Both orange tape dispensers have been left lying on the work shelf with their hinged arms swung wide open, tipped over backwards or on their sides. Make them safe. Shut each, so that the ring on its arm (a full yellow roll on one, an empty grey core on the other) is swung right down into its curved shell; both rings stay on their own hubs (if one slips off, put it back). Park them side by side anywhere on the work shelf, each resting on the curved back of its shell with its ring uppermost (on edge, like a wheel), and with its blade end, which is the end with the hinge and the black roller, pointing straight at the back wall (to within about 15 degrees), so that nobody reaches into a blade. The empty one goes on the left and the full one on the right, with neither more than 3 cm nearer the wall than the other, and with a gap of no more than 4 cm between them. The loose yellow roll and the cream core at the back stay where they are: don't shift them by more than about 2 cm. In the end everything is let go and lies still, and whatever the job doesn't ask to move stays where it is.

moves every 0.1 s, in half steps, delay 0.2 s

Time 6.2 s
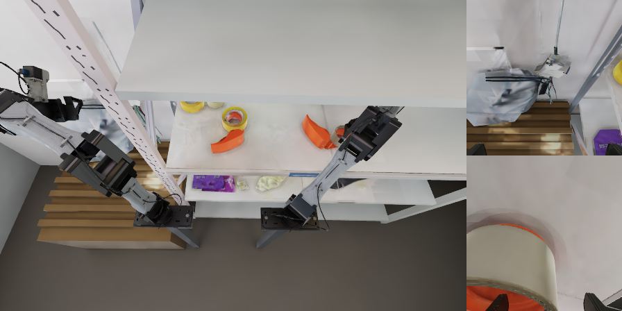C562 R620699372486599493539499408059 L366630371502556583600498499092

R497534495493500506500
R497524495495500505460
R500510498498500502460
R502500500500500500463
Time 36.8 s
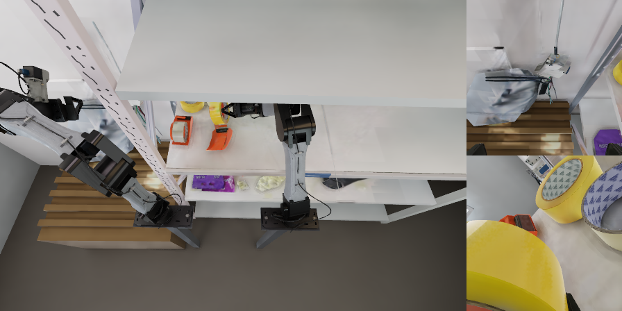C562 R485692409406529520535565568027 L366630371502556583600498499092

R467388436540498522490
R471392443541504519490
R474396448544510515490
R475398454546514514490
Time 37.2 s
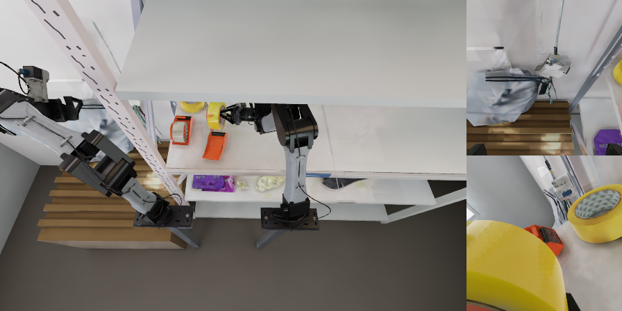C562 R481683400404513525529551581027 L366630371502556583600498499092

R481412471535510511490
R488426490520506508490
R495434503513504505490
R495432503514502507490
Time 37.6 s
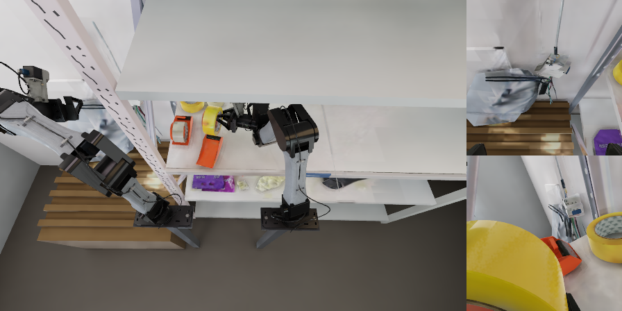C562 R479679393405507530531540587027 L366630371502556583600498499092

R494430501516500507490
R494430499516500507490
R494436499514500507490
R494454499509498504490
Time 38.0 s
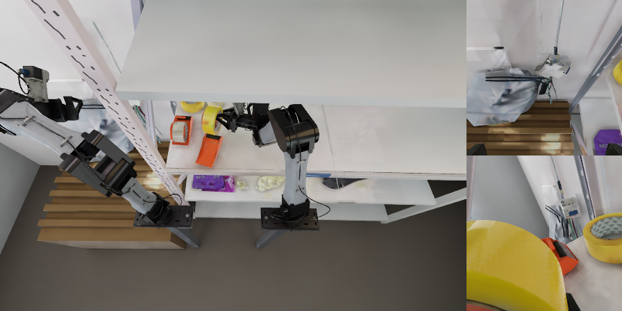C562 R479676394405506532532538587027 L366630371502556583600498499092

R496476499
R497490503
R497492503
R497492503
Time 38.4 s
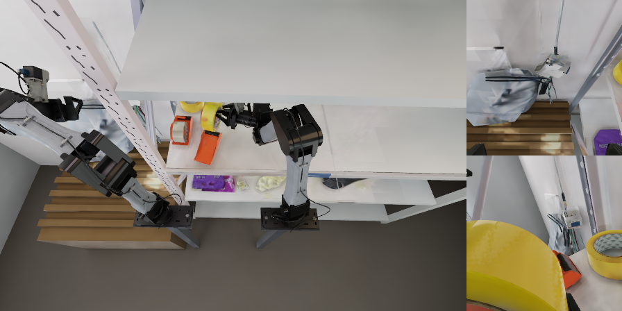C562 R478671394405503532531535588027 L366630371502556583600498499092

R498492502
R498492502
R498494502
R500496502
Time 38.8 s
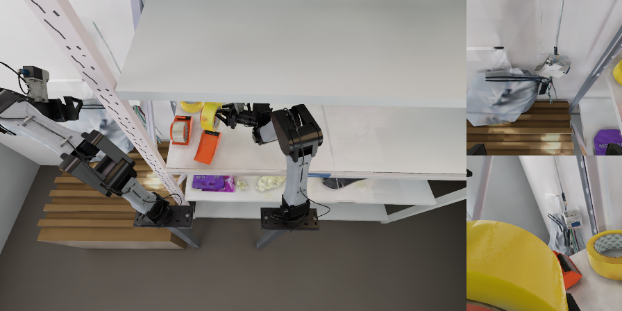C562 R478671394405503532531535588027 L366630371502556583600498499092

hold
hold
hold
hold
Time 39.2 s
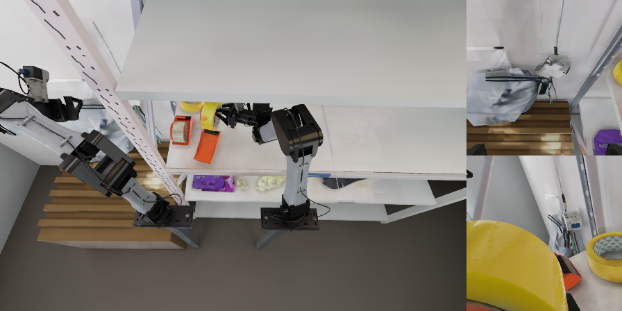C562 R478670394405503532531535589027 L366630371502556583600498499092

R500488490517508502490
R498474480531514503490
R495472470539518501490
R497482468539520500490
R500484473540524497490
R503484477542524495490
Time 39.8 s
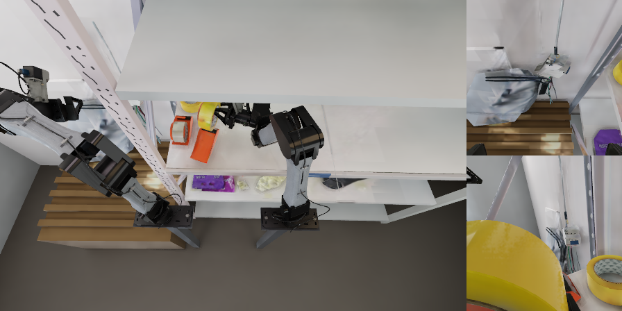C562 R476662390407491535533516593027 L366630371502556583600498499092

R501478479545522492490
R500472480549520489490
R496474480549514483490
R493476479549508479490
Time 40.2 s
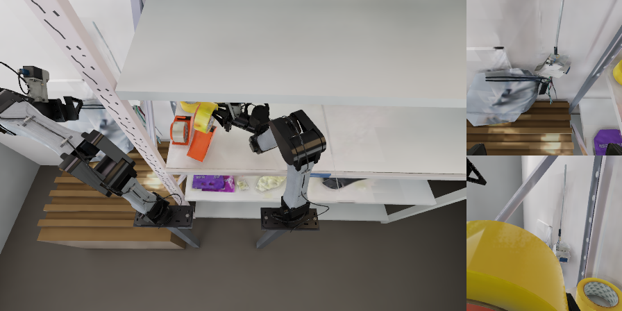C562 R475655386409484538539493592027 L366630371502556583600498499092

R489486478548500477490
R485492477551494478490
R477500472552486478490
R475500469555482480490
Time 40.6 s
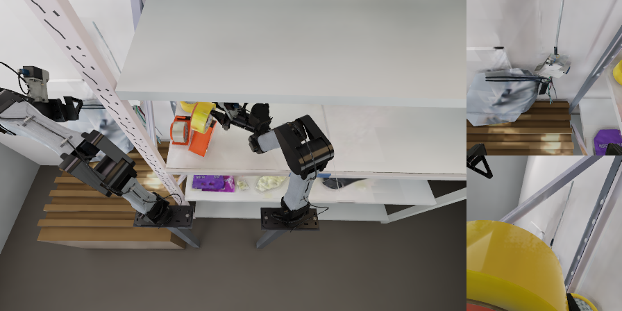C562 R473650382407485535538469587027 L366630371502556583600498499092

R472502467555480481490
R469506464555478481490
R470518468554480484490
R473526473554480486490
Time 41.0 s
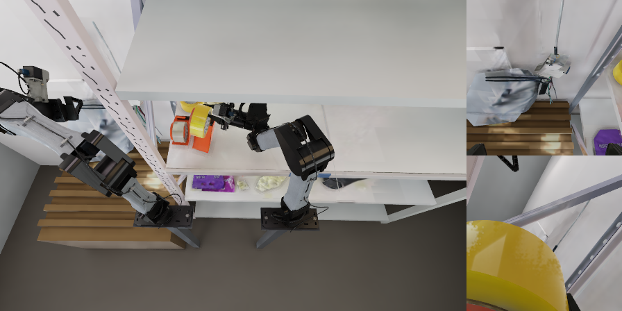C562 R469650378403488522525446580027 L366630371502556583600498499092

R482542504543488488490
R489562535531494491490
R492586557521498491490
R494594567519500492490
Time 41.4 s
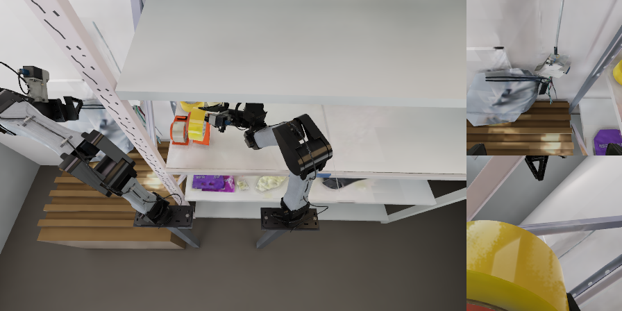C562 R465650375401488510516427566027 L366630371502556583600498499092

R500586566517502492490
R494596548524502488490
R487608532531500485490
R488600519528498486490
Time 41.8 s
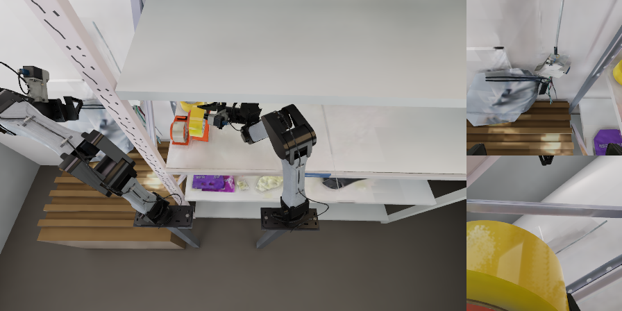C562 R463659385401489509514420558027 L366630371502556583600498499092

R492600512528498486490
R495592505528498488490
R497588503526498490490
R498584502517500492490
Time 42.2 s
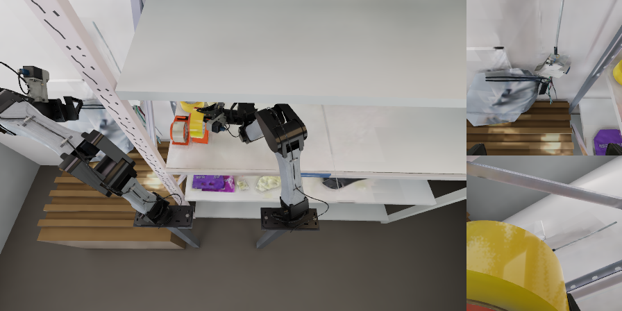C562 R461669387400493507509411545027 L366630371502556583600498499092

R500576500511500493490
R502570500503500495490
R502564498
R502556498
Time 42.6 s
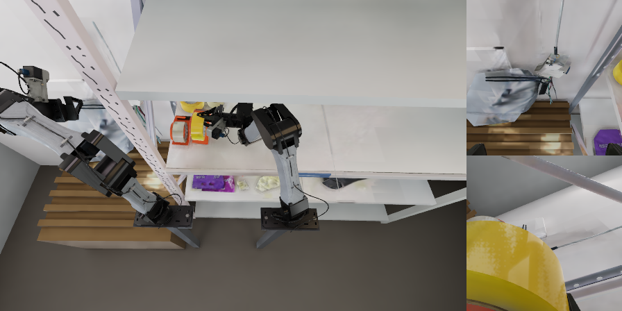C562 R461675388400494506508407537027 L366630371502556583600498499092

R502556498497500495490
R502556500
R502560500497500495490
R502562498497498495490
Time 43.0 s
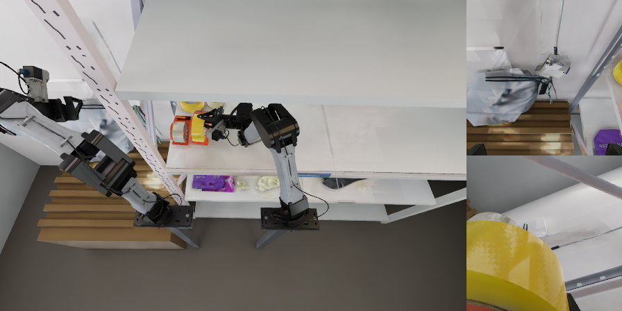C562 R461677388400494506508407536027 L366630371502556583600498499092

R503556497497500495490
R503550497
R503546497
R503546495
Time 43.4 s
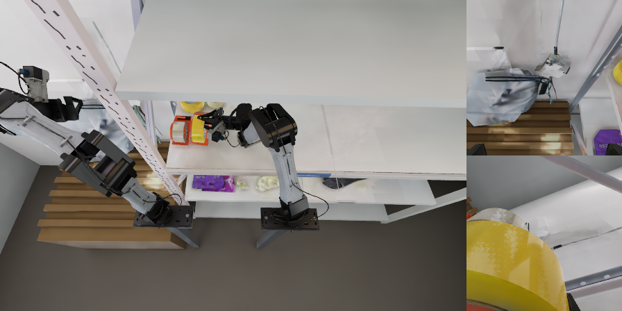C562 R461679388400494506508407536027 L366630371502556583600498499092

R503546495495500495490
R503546495495498495490
R503538495495498497490
R503522497
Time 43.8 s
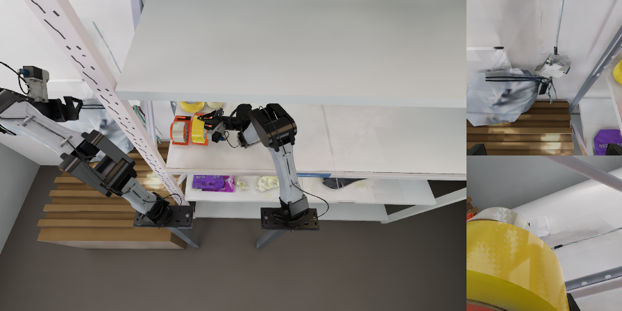C562 R461682388400495506507407536027 L366630371502556583600498499092

R503522497
R504522499495502497490
R504520499495502497490
R504520499495502497490
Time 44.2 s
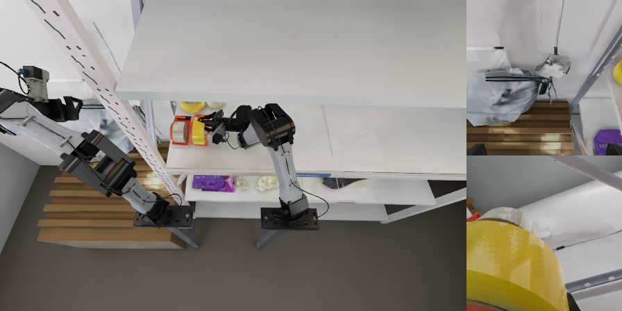C562 R461682387400494505507406535027 L366630371502556583600498499092

R504520499493502497490
R502520498493502497490
R502520498493500497490
R502520498493502497490
R502520500493502495490
R502520500493502495490
R504518499495502497490
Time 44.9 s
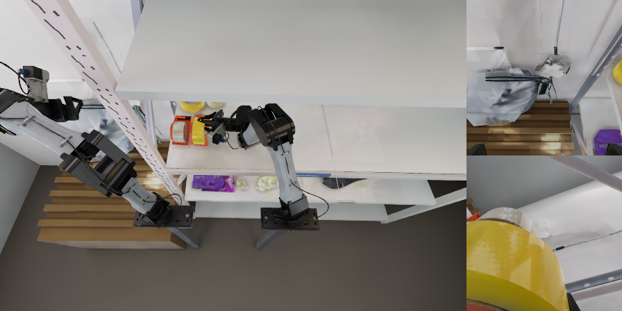C562 R461682387400494505507406534027 L366630371502556583600498499092

R502516498495502497490
R502518498495502497490
R504516499495502497490
R504516499495502497490
R502516500495502497490
R502516498495502497490
R502516498495502497490
R504516499495502497490
R504516499495502497490
R502516498495502497540
R502516498495502497540
R502512500498502498531
R502482502
R500482500
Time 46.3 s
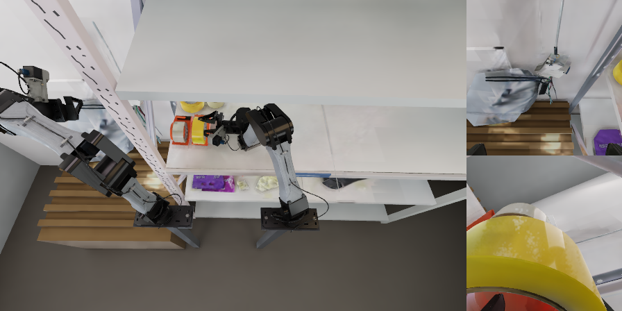C562 R461687387400497506505408538066 L366630371502556583600498499092

R500482500
R500482500
R509476502
R519470504
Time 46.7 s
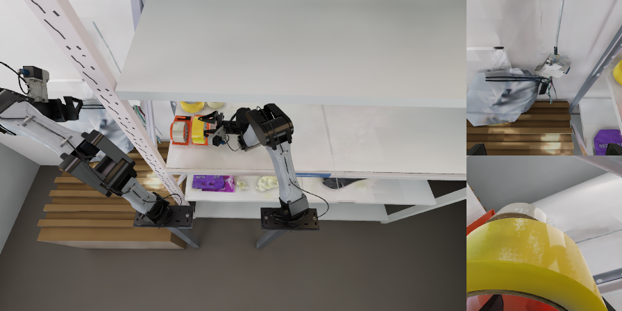C562 R461687387400497506505408538067 L366630371502556583600498499092

R533468501
R546466504
R562464503505496503500
R569460497507494503500
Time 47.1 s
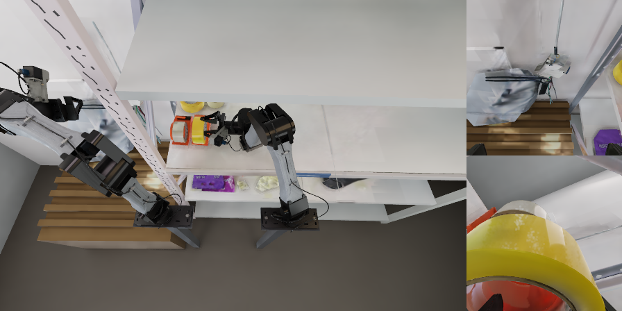C562 R466687388400498508505408540067 L366630371502556583600498499092

R569452497507492503500
R561446497507490505500
R540450495507490505500
R538432496505490503500
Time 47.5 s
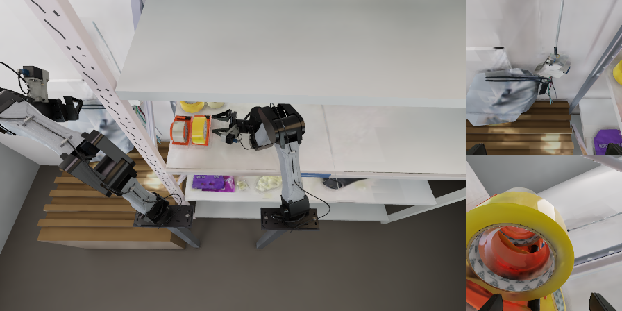C562 R477684389401497510507408539067 L366630371502556583600498499092

R541412501504490501500
R531418503507492503500
R516440498511492504500
R503470493507492503500
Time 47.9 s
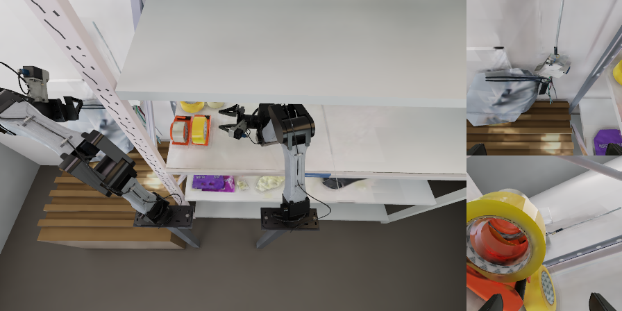C562 R484676391401497510507408539067 L366630371502556583600498499092

R499478494504492501500
R499478496504494501500
R499478496504494501500
R498478498506496501500
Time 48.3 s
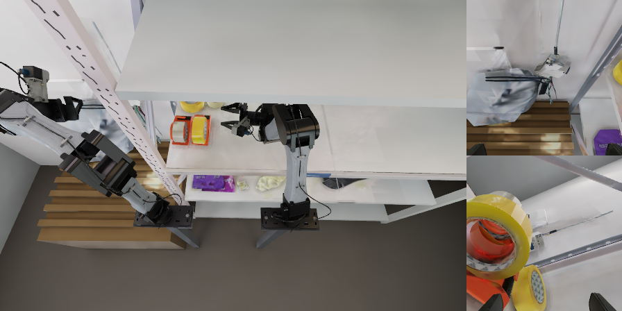C562 R484675390400497508506408539067 L366630371502556583600498499092

R498480500504496501500
R498484502
R498492502
R500496502
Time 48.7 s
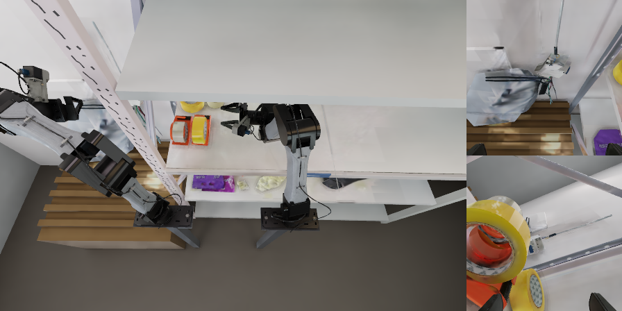C562 R484673390400496506506408538067 L366630371502556583600498499092

hold
hold
hold
hold
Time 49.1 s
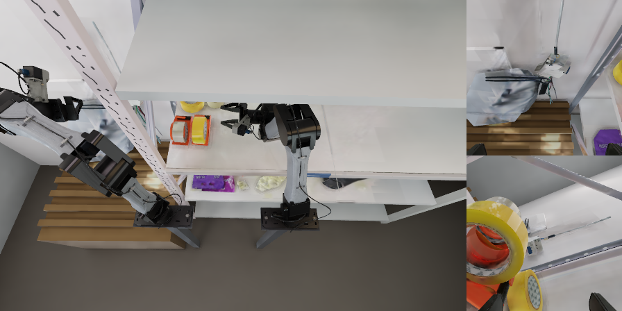C562 R484672390400496505506408538067 L366630371502556583600498499092

hold
hold
hold
hold
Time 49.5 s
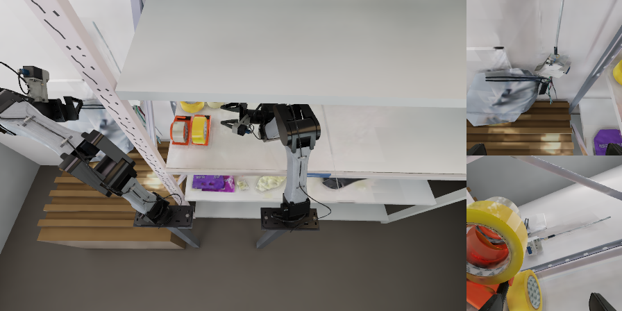C562 R484672390400496505506408538067 L366630371502556583600498499092

hold
hold
hold
hold
